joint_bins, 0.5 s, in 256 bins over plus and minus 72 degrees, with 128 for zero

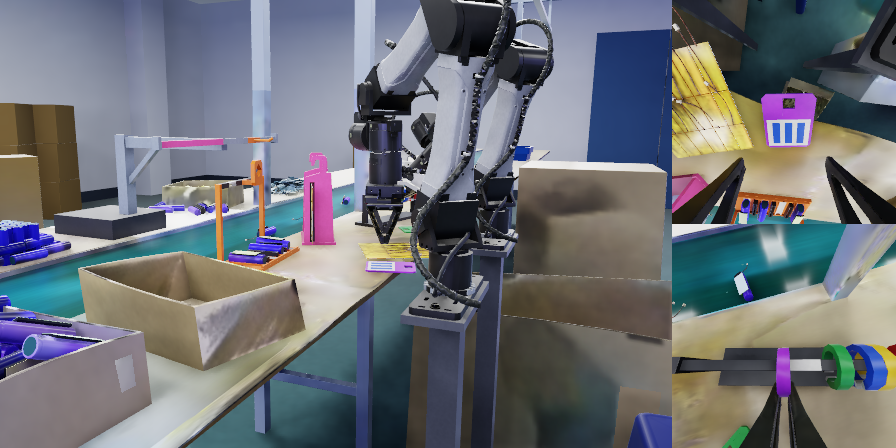R joints -40 72 28 -5 -17 -16, 271 -381 67, 67 -17 -72, -28 -96 -3, 9. L joints -45 79 49 -59 0 118, 151 70 65, 0 -1 -100, -30 95 -1, 84. Camera -165 1025 258, 39 -90 -18, -92 -39 0

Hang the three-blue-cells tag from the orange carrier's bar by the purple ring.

123 130 130 127 126 126 0 128 128 128 128 128 128 233
